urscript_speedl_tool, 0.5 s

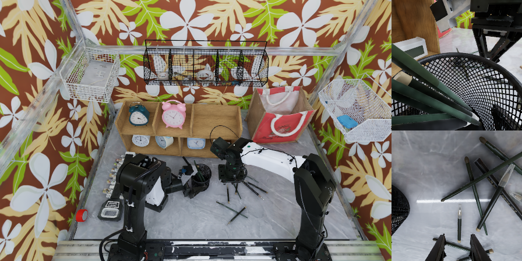R 149 812 385, -1 100 -1, 100 1 -1, 30. L 30 825 406, 92 19 35, 35 -1 -93, 83. Camera 872, 1 77 64, 100 -1 0

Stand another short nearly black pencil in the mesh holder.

speedl(in_tool([-0.002, 0.000, 0.001, 0.00, 0.00, 0.00]), a=5) # right
rq_move(172) # right
speedl(in_tool([0.000, 0.000, 0.000, 0.00, 0.00, 0.00]), a=5) # left
rq_move(44) # left
